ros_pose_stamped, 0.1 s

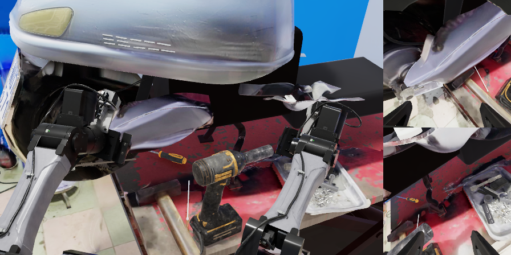R 247 -282 263, 86 5 -50, -16 -92 -37, 61. L 232 166 303, 78 -24 -57, -36 -93 -11, 92. Camera -580 11 884, 83 -4 -56, -5 -100 0
right_pose: {position: {x: 0.2472, y: -0.2825, z: 0.2629}, orientation: {x: -0.851, y: 0.162, z: -0.485, w: 0.124}}
right_gripper: {position: 0.0609}
left_pose: {position: {x: 0.2321, y: 0.1657, z: 0.3033}, orientation: {x: 0.867, y: -0.190, z: 0.460, w: 0.036}}
left_gripper: {position: 0.0920}

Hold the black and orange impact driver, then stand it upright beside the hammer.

right_pose: {position: {x: 0.2379, y: -0.2664, z: 0.2606}, orientation: {x: -0.777, y: 0.248, z: -0.507, w: 0.278}}
right_gripper: {position: 0.0600}
left_pose: {position: {x: 0.2051, y: 0.1124, z: 0.2975}, orientation: {x: 0.852, y: -0.289, z: 0.436, w: 0.013}}
